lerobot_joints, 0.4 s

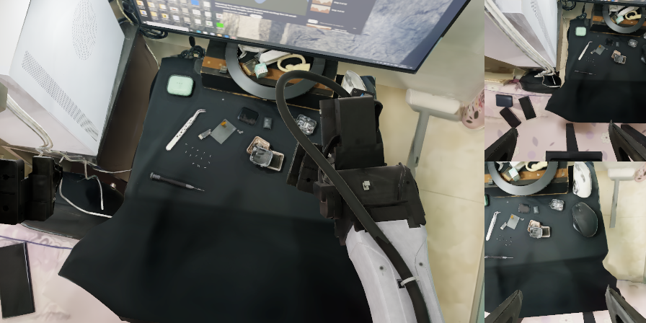R joints 13 94 78 -53 6 19, 372 -134 288, 38 -2 -92, -13 -99 -4, 79. L joints 13 78 98 -84 6 10, 278 250 437, 46 1 -89, 4 -100 0, 92. Camera 173 -28 949, 28 4 -96, 13 -99 0
{"right_j1.pos": 12.9, "right_j2.pos": 93.7, "right_j3.pos": 78.1, "right_j4.pos": -53.1, "right_j5.pos": 6.3, "right_j6.pos": 19.4, "right_grip.pos": 86, "left_j1.pos": 13.3, "left_j2.pos": 77.7, "left_j3.pos": 97.7, "left_j4.pos": -83.5, "left_j5.pos": 5.8, "left_j6.pos": 10.2, "left_grip.pos": 100}

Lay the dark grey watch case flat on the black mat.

{"right_j1.pos": 17.0, "right_j2.pos": 103.4, "right_j3.pos": 79.5, "right_j4.pos": -46.9, "right_j5.pos": 9.0, "right_j6.pos": 26.7, "right_grip.pos": 81, "left_j1.pos": 13.3, "left_j2.pos": 77.7, "left_j3.pos": 97.7, "left_j4.pos": -83.5, "left_j5.pos": 5.8, "left_j6.pos": 10.2, "left_grip.pos": 100}
